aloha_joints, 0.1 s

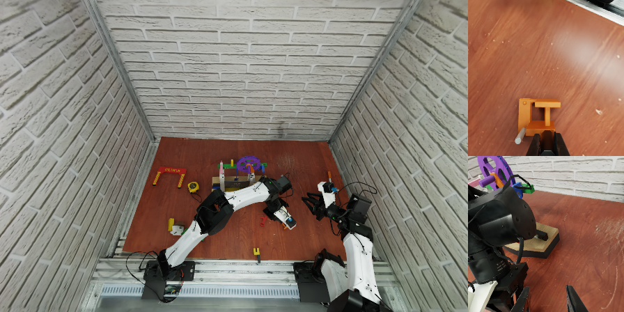R joints -25 45 29 -27 -61 -29, 247 -260 194, 70 63 -34, 61 -77 -17, 33. L joints -58 137 115 -55 30 87, 201 -174 52, -33 -44 -84, -57 80 -19, 12. Camera -107 56 915, 62 -1 -79, 1 -100 2
[-1.004, 2.388, 2.003, -0.954, 0.532, 1.510, 0.13, -0.444, 0.782, 0.508, -0.463, -1.060, -0.500, 0.36]

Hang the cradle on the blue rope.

[-0.969, 2.238, 1.895, -0.755, 0.629, 1.502, 0.00, -0.504, 0.883, 0.635, -0.919, -1.105, -0.642, 0.36]
